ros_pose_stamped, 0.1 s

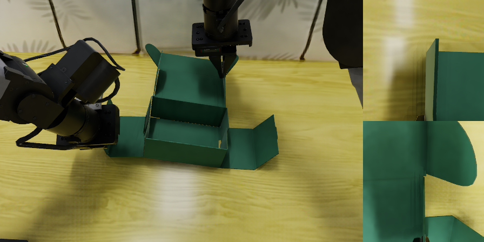R 353 -74 104, 1 -11 -99, 1 -99 11, 2. L 237 137 33, 47 -17 -87, -1 -98 19, 2. Camera -148 -21 514, 67 3 -75, 5 -100 0
right_pose: {position: {x: 0.3528, y: -0.0743, z: 0.1040}, orientation: {x: 0.998, y: 0.006, z: 0.004, w: 0.056}}
right_gripper: {position: 0.0018}
left_pose: {position: {x: 0.2365, y: 0.1365, z: 0.0331}, orientation: {x: 0.966, y: 0.016, z: 0.241, w: 0.093}}
left_gripper: {position: 0.0022}

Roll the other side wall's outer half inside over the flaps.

right_pose: {position: {x: 0.3538, y: -0.0713, z: 0.1029}, orientation: {x: 0.999, y: 0.002, z: 0.006, w: 0.046}}
right_gripper: {position: 0.0000}
left_pose: {position: {x: 0.2398, y: 0.1339, z: 0.0367}, orientation: {x: 0.964, y: 0.019, z: 0.248, w: 0.099}}
left_gripper: {position: 0.0000}
